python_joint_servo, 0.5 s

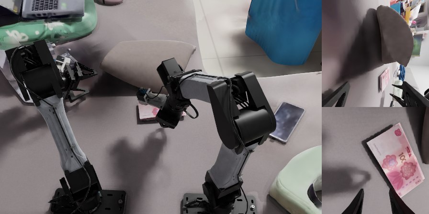R joints 28 86 48 -33 -4 -41, 272 -25 52, 26 22 -94, 91 -38 16, 48. L joints 31 121 77 -42 66 7, 406 246 71, 49 -77 -42, 6 -45 89, 93. Camera -373 -36 871, 65 3 -76, 4 -100 0
right.servo_j([0.480, 1.499, 0.845, -0.579, -0.076, -0.720])
right.gripper.move(0.048)
left.servo_j([0.543, 2.120, 1.336, -0.732, 1.148, 0.127])
left.gripper.move(0.093)

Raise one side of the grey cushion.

right.servo_j([0.545, 1.300, 0.553, -0.180, 0.039, -0.274])
right.gripper.move(0.058)
left.servo_j([0.549, 2.066, 1.234, -0.436, 1.211, -0.155])
left.gripper.move(0.094)
